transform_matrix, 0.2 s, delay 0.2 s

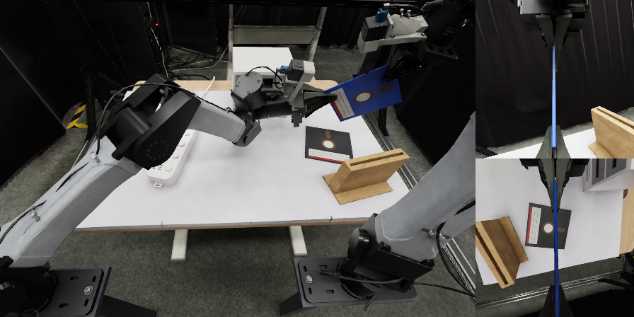R 318 -376 238, 22 18 -96, 97 -9 21, 3. L 339 -289 172, -15 -95 29, -97 9 -21, 3. Camera -70 -50 465, 63 -5 -78, -5 -100 2
right matrix: 0.048 0.974 0.220 0.318 0.980 -0.088 0.176 -0.376 0.191 0.207 -0.960 0.238; gripper: 0.003
left matrix: -0.172 -0.974 -0.149 0.339 0.311 0.090 -0.946 -0.289 0.935 -0.209 0.287 0.172; gripper: 0.003

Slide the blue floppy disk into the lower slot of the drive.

right matrix: 0.041 0.973 0.226 0.321 0.975 -0.089 0.203 -0.370 0.218 0.212 -0.953 0.239; gripper: 0.000
left matrix: -0.160 -0.975 -0.154 0.339 0.319 0.097 -0.943 -0.292 0.934 -0.200 0.295 0.167; gripper: 0.000
